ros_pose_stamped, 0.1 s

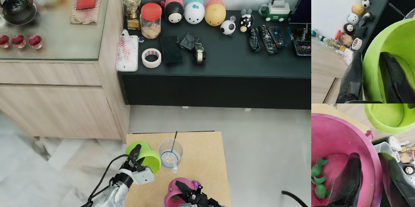R 236 -34 332, 60 69 -41, 64 -11 76, 19. L 352 82 392, 84 -47 -26, -45 -35 -82, 18. Camera 59 32 1295, 46 -1 -89, -5 -100 -2
right_pose: {position: {x: 0.2363, y: -0.0344, z: 0.3319}, orientation: {x: 0.510, y: 0.666, z: 0.543, w: 0.037}}
right_gripper: {position: 0.0192}
left_pose: {position: {x: 0.3520, y: 0.0820, z: 0.3922}, orientation: {x: -0.573, y: 0.549, z: -0.589, w: 0.155}}
left_gripper: {position: 0.0181}

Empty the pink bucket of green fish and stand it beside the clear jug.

right_pose: {position: {x: 0.2304, y: -0.0228, z: 0.3305}, orientation: {x: 0.484, y: 0.676, z: 0.555, w: 0.040}}
right_gripper: {position: 0.0000}
left_pose: {position: {x: 0.3639, y: 0.0894, z: 0.3993}, orientation: {x: -0.594, y: 0.528, z: -0.588, w: 0.150}}
left_gripper: {position: 0.0000}
